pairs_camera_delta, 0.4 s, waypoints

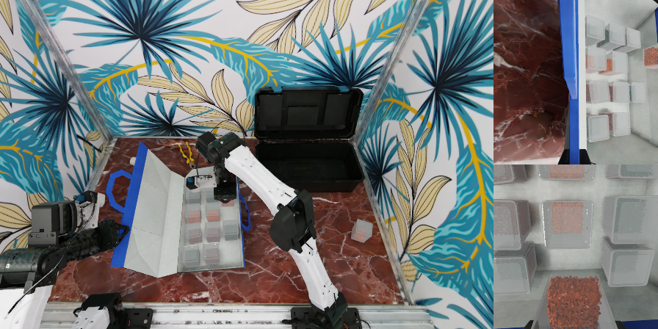R -71 96 845, -7 56 82, -8 -83 56, 50. L -321 171 676, 33 -1 94, 89 -34 -32, 5. Camera 884, 1 -62 -78

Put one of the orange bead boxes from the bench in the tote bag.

R: position x=+0 y=+27 z=+48 rotation rx=-3.1 ry=+2.4 rz=-1.7 grip=-11 | L: position x=+0 y=+0 z=+0 rotation rx=+0.0 ry=+0.0 rz=-0.1 grip=-5
